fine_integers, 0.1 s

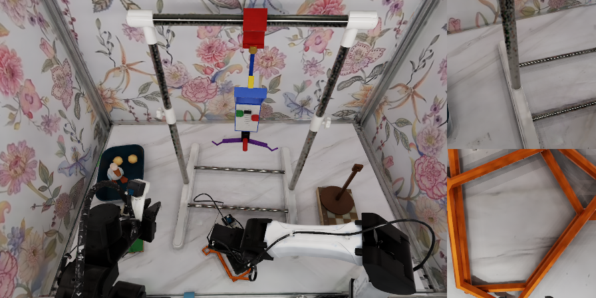R 128 -2 71, 20 2 -98, 46 -88 8, 25. L 207 243 255, 85 -31 -43, -34 -94 0, 26. Camera -129 59 887, 64 0 -77, -1 -100 0
12806,-160,7144,30049,7528,3119,2509,20669,24269,25457,24739,-4297,15583,2631

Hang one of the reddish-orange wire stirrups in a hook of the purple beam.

11597,-52,6455,28569,11264,1608,2566,20670,24260,25461,24732,-4299,15584,2580
